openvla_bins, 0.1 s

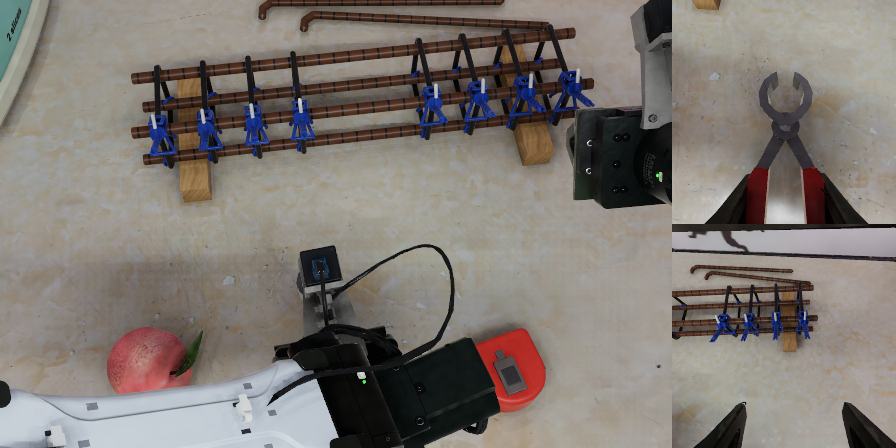R 232 -72 610, -6 -30 95, 99 -9 4, 74. L -5 118 686, -11 -16 98, 98 -18 8, 49. Camera 710, -1 -47 -88

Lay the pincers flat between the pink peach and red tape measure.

128 128 128 128 128 128 199 128 128 128 128 128 127 122
